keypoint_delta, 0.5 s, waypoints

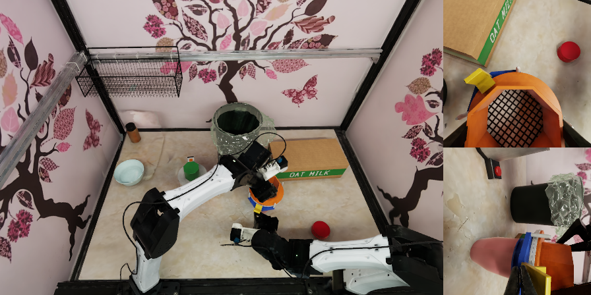R 114 766 352, -23 35 91, 3 -93 37, 0. L 154 724 437, 56 80 24, 39 0 -92, 80. Camera 905, -1 76 65, 100 1 0

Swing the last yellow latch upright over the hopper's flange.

R504488513503488507505488505 L498506498480504536514503460
